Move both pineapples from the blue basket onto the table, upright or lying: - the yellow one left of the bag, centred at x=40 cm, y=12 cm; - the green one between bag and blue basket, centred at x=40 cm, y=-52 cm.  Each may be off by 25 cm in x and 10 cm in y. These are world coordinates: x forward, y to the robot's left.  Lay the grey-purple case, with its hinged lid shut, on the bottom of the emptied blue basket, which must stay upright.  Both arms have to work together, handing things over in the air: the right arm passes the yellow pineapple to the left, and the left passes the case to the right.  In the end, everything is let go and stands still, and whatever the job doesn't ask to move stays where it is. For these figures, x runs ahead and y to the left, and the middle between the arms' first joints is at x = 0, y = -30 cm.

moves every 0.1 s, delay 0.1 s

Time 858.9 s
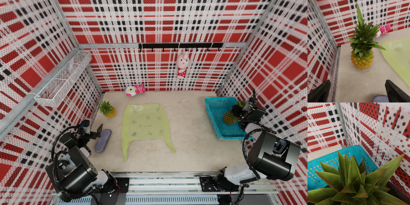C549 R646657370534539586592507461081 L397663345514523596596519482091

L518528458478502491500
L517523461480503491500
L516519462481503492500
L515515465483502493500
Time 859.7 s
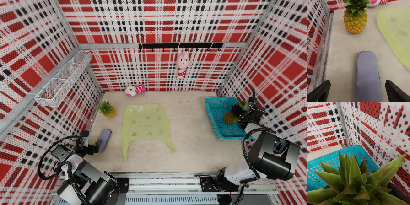C549 R646657370534539586592507461081 L399675323511554583598506483091

L511500485494502496500
L509496488496502496500
L508495490497502497500
L507493493498502497500
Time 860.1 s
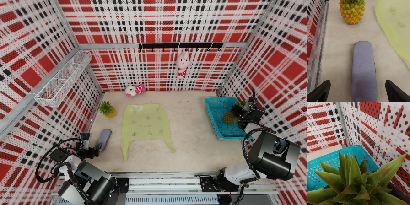C549 R646657370534539586592507461081 L400678318512561579598503483091

L507493493498502497500
L506492493498501497500
L506492494498501497500
L506491497
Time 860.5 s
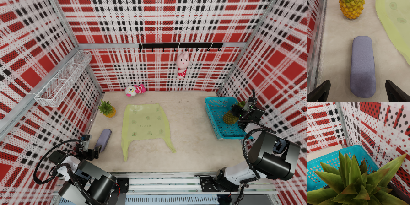C549 R646657370534539586592507461081 L400679315511564576599502483091

L506490500501502498500
L506489501502502498500
L505489502502501498500
L505489502503501497500
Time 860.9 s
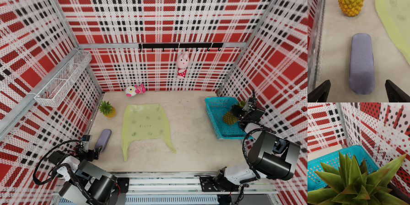C549 R646657370534539586592507461081 L400679314511565575599502483091

L505489503503501497500
L505489503503501497500
L505489503503501497500
L505489503503501497500
L505489503503501497500
L505489503503501497500
L505489503503501497500
L505490503503501497500
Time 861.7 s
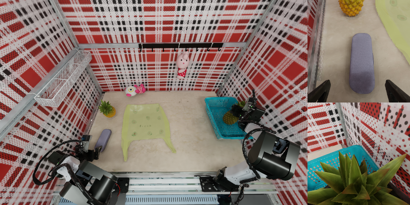C549 R646657370534539586592507461081 L400679313511566575599503483091

L505492503503501497500
L505495503502501497500
L504496502502501498500
L503496502
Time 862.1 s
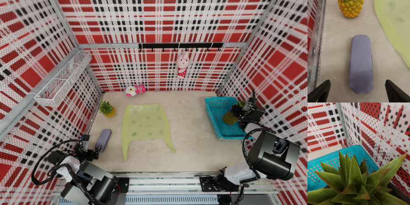C549 R646657370534539586592507461081 L401678314512565575599502483091

L503496503
L502496503
L502496503
L502496503
L502496503
L502496503
L502497502
L502498501
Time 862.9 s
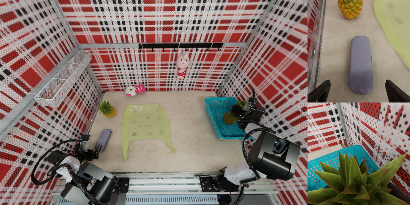C549 R646657370534539586592507461081 L401677314512564576598502483091

hold
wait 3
L501505501
L502511502
L503522504
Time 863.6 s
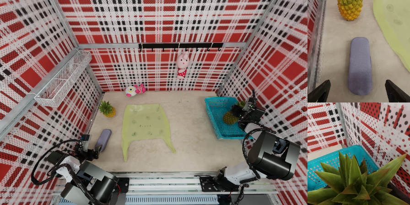C549 R646657370534539586592507461081 L401677314513563576598501483091

L506533504
L507539504
L503535504
L499524504
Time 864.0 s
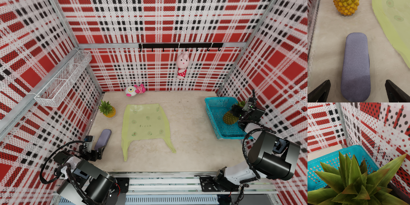C549 R646657370534539586592507461081 L404685315515563576598498482091

L497520504
L497519503
L499522501
L500519499
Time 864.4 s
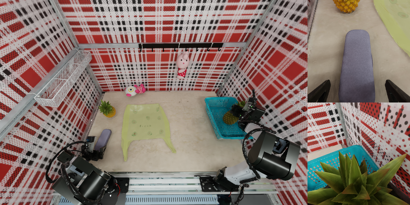C549 R646657370534539586592507461081 L403690317515562577598499482091

L500517499
L501516499
L502518499
L503519498497499500500
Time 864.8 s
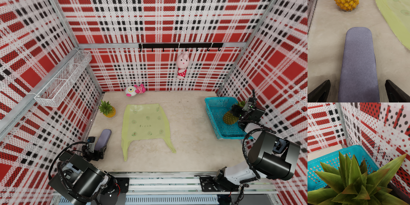C549 R646657370534539586592507461081 L403692318514561578598500482091

L503517497497499500500
L502515497497499501500
L502513497497499501500
L503512496497499500500
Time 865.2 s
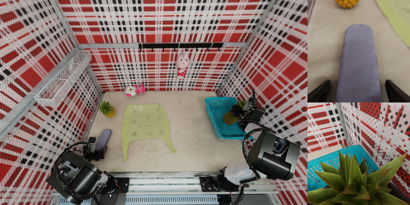C549 R646657370534539586592507461081 L403694319514561578598501482091

L503512495496499500500
L504512495496499500500
L504512495496499500500
L504512495496499500500
L504512494496499499500
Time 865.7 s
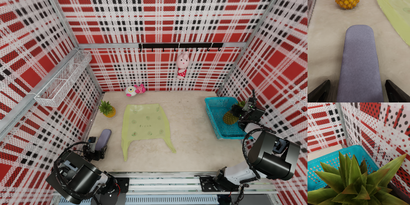C549 R646657370534539586592507461081 L402694319514561578598501482091

L505512494496499499500
L504510495497499499500
L502508496
L502507497
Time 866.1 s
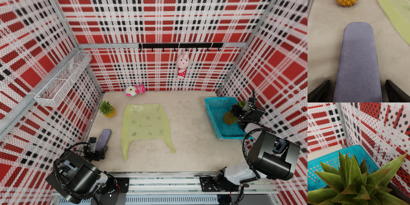C549 R646657370534539586592507461081 L403695318514562577598500482091

L502507497
L502507497
L502507496
L502507496
L503507496
L503507496
L503507496
L502507496
L502507496
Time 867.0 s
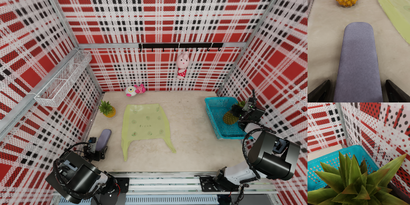C549 R646657370534539586592507461081 L403695318514562577598500482091

L502506497
L501505498
L501505498
L501505498
L501505498
L501505498
L502504498
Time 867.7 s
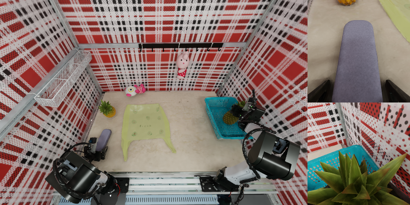C549 R646657370534539586592507461081 L403695318513562577598501483091

L502504498
L502504497
R500500500499500500460 L502504497498500500460
R500500500499500500460 L502504497498500500460
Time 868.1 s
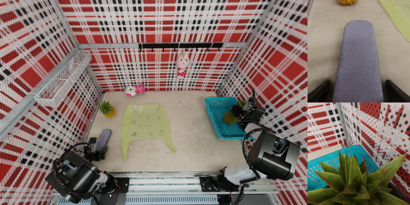C549 R646657370534539586592507461062 L403695318513562577598501483073

R500500500500500500460 L503504497498500499460
R500500500500500500460 L503504497497500499460
R500500500499500500467 L503504497497500499460
R500500500500500500471 L502504497498500499460
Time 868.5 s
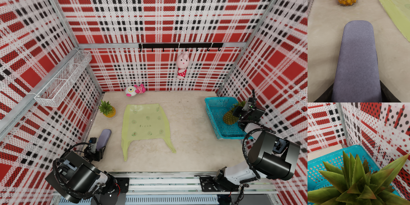C549 R646657370533539586592507461029 L403695318513562577598501483060

R500500500500500500472 L502504497
R500500500500500500472 L503504497
R500500500500500500472 L503504497
R501493501 L501497498
R501486502 L500491498
R502480503 L498485499
R503473504 L496480501
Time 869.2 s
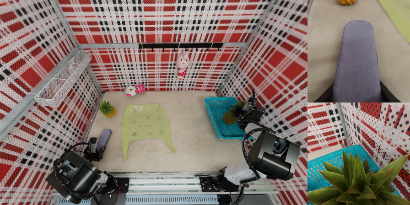C549 R646657370533539586592507461028 L403695318513563577599500483060

R502474504 L495482502
R502475503 L495484504
R502475503503500498490 L496487504
R502475504504500497490 L495488505503501502490
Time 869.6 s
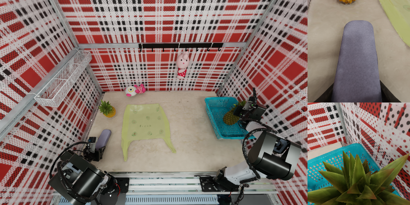C549 R647657370533543584591508460028 L404694316515566574599496484060

R502475504504500497490 L494487506503501503490
R503474504505500497490 L493486506504501504490
R502474504505500497490 L493486507504502504490
R502474504505500497490 L493486507504502504490
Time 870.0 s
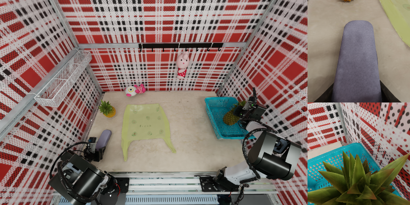C549 R646657370533544584591508460028 L404694316515566574599496484060

R503474504505500497490 L493486507504501504490
R502474504505500497490 L493487507505501504490
R503473504505500497490 L493487507505501504490
R503473504505500497490 L493487507505501504490
R503473504505500497490 L493487507505501504490
R503474504505500497490 L493487507505502504490
R503474504505500497490 L493487507505502504490
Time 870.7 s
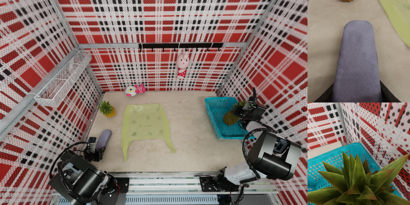C549 R646657370532544583591508460028 L404694316515566573599496484060

R503474504505500496490 L493487507505501504490
R503474504505500496490 L493487507505501504490
R503474504506500496490 L493487507505501504490
R503474504506500496490 L493487507505502504490
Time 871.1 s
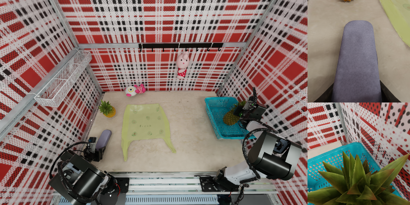C549 R646657370532545583591508460028 L404694316515566573599496484060

R503474504506500496490 L493487507505502504490
R503474504506500496490 L493487507505501504490
R503474504506500496490 L493487507505501504490
R503474504506500496490 L493487507505501504490
R503474504506500496490 L493487507505501504490
R503475504506500496490 L493487507505501504490
R502475504506500496490 L493487507505502504490
R502476504506500496490 L493487507505502504490
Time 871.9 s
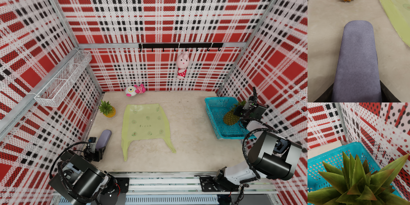C549 R647657370532546583591508460028 L404694316515566573599496484060

R502476504506500496490 L493487507505501504490
R502476504507500496490 L493487507505501504490
R502476504507500496490 L493487507505501504490
R502471504507500496490 L494483507505502504490
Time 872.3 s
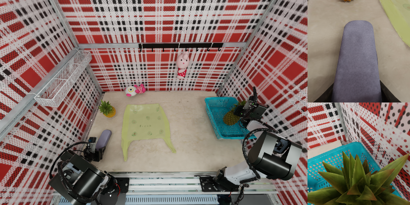C549 R647657370532546583591508460028 L404694316515566573599496484060

R502465504507500496490 L494479507505502504490
R502451504507500496490 L500473512505505504490
R502438504507500495490 L506469516505508503490
R502424504509500494490 L516468521504511503490
R502416504510500493490 L522471523504513501490
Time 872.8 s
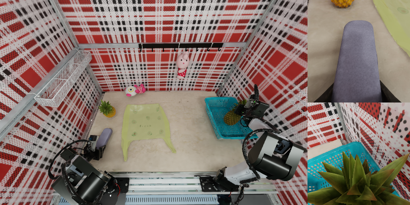C549 R647653370532550581591509459028 L406690318517566573598498479060

R501419503511499494490 L523474522503512500490
R500425502509499495490 L524477524503513500490
R499430501507499496490 L526477526504514501490
R498435500506499496490 L527477528505515501490
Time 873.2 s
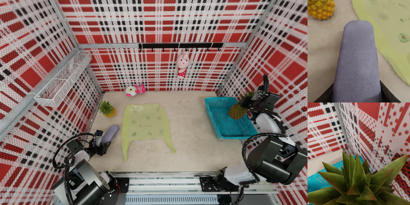C549 R648636371533546582591508459028 L416686324529566569593497463060

R494437500507498496490 L527477529505515501490
R490441502507498496490 L527477531505515501490
R488447502506497496490 L526478530505514501490
R478452505507496496490 L528477530506515501490
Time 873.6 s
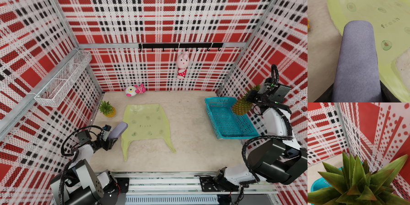C549 R647623371533546583591508460028 L428683330542566561584496446060

R470457507507495496490 L530476530506515501490
R468463507507494497490 L529476529507515501490
R462465506508494497490 L530476526507514501490
R459463505510494496490 L530477524507514500490
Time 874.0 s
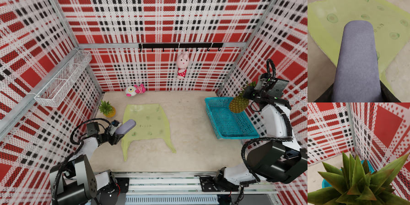C549 R637620373526549583594507466028 L440680337554567552572496431060

R456462505511494496490 L532477523507515500490
R467463503512495496490 L523479520506511500490
R468469503511496497490 L524479519506511499490
R467476505509496498490 L528480518505512499490
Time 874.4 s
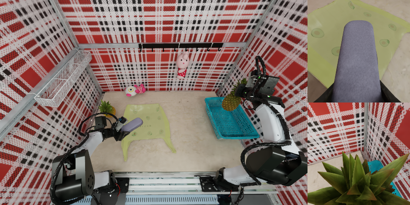C549 R624615375520547586596507474028 L449678340560566545563497422060

R462480506509496498490 L535479519505515499490
R468481505509496499490 L527480516505512499490
R467479504509496499490 L526479515505511499490
R467476505510496499490 L529479514505512498490
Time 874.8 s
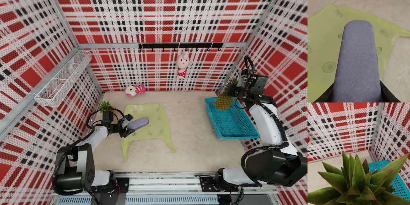C549 R612616377515548586598506480028 L459677343565566536552496414060

R463474505510496498490 L535478516505515498490
R469474504511497499490 L530480513505513498490
R468475504511496500490 L530479511505514498490
R468476505511497500490 L532478509505515497490
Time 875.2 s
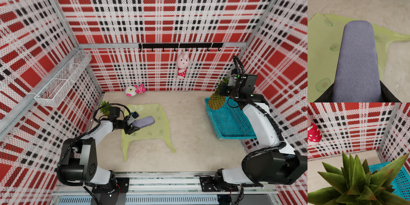C549 R600616379509548587599506487028 L468675346569567528541496409060

R464477506511497500490 L538476511505517497490
R471477505511497500490 L532478508505514496490
R471483506511496501490 L533478505504514496490
R471489508511497501490 L535477504503516495490
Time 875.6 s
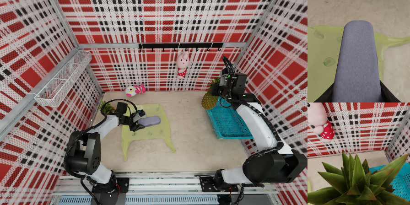C549 R588616380503548588600505494028 L478673348571568519528498404060

R468492509511496501490 L541474505503518495490
R465497510511495501490 L541474504504518494490
R467499512513494502490 L536476500503516494490
R471504513513495502490 L532477499502514494490
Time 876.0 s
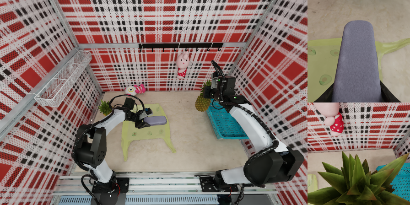C549 R577623380497550586600505501028 L488670349573568509513498401060

R476509512513496503490 L525479500501512494490
R478510513513497503490 L521480500502510494490
R480509513514497503490 L516481500502508494490
R485510514514498503490 L512482499502506494490
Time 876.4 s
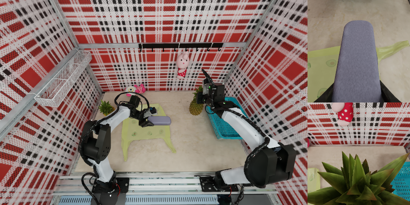C549 R569636380491551585600505508028 L495668349573568501504498400060

R488514515514499503490 L510482500502505494490
R492509515514500503490 L509483501502504493490
R494512514513500503490 L508483502502504493490
R496511513513501503490 L508483502502504493490
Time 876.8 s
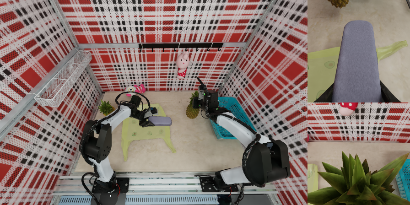C549 R567648381489551585599505509028 L495668349573568500502497400060

R497500513514501503490 L508482502502504493490
R497500513513501503490 L508482502502503493490
R497498513513501503490 L508482502503503493490
R497495512513501503490 L508482502503503493490
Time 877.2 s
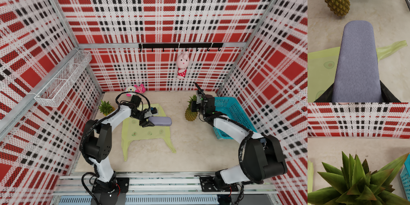C549 R567655381489550586599505510028 L496668349573568499502497400060

R497496511512501503490 L508482502503503493490
R497496510511501503490 L508482502503503493490
R497495510511501503490 L508482502503503493490
R498498509510501502490 L508482502503503493490
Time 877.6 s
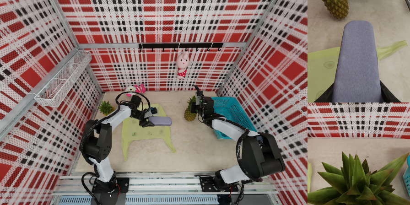C549 R566658382489547587599505510028 L496668349573568499502497400060

R498499508508501502490 L507483503503503494490
R498502507507501502490 L505486502503502496490
R498505506506501502490 L503492501501501497490
R498508505506501501490 L501496499
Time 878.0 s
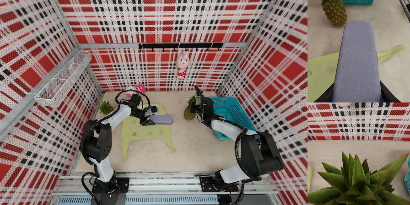C549 R566658383489544589599505510028 L497665350576565499500499400060

R499507504505501501490 L501497499
R499508503504501501490 L501497500
R499509502 L501497500
R499509502 L500497500
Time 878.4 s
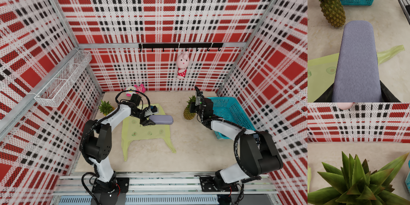C549 R566658383489541590599506510028 L497665349577564499500499400060

R499508502 L500498500
R499509502 L500498500
R499508502 L500498500
R499508502 L500498500
R499508502 L500498500
R499508502 L500498500
R499508502 L500498500
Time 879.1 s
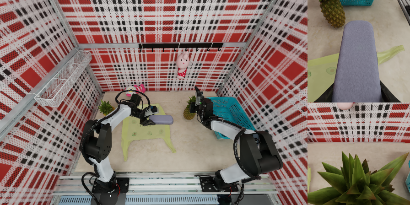C549 R566658383489541591599506510028 L498665349577564499499499400060

R499508502
R499509500
R500509499
R500509499
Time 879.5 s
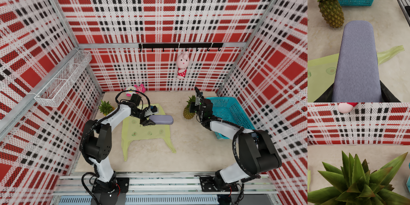C549 R566658384489538592599506509028 L498665349577564499499499400060

R500509499
R500508499
R500508499
R500508498
